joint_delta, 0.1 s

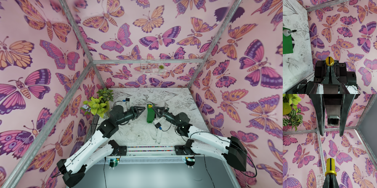R joints 48 59 30 43 -11 -88, 214 -12 349, 48 84 24, -12 -21 97, 6. L joints -41 45 51 -16 20 -73, 193 65 364, 49 -86 -16, -13 -25 96, 28. Camera -114 77 889, 65 0 -76, -1 -100 0

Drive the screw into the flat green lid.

R501501504508503505494 L496499494525484484499
